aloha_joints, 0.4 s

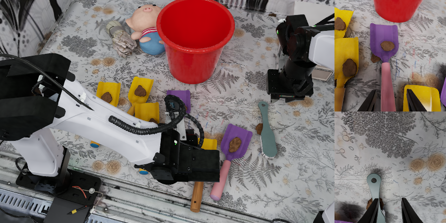R joints 20 108 78 -53 4 12, 347 -186 68, 12 -3 -99, 14 -99 5, 34. L joints -79 96 49 -34 -46 -91, 180 46 62, 74 3 -67, 18 -97 15, 42. Camera -148 -19 729, 49 14 -86, 26 -97 -1
[-1.381, 1.669, 0.847, -0.586, -0.797, -1.589, 0.45, 0.356, 1.883, 1.354, -0.929, 0.068, 0.215, 0.37]

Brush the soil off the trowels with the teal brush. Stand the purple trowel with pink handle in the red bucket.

[-1.414, 1.758, 0.949, -0.781, -0.854, -1.767, 0.45, 0.383, 2.006, 1.531, -1.170, 0.020, 0.232, 0.36]
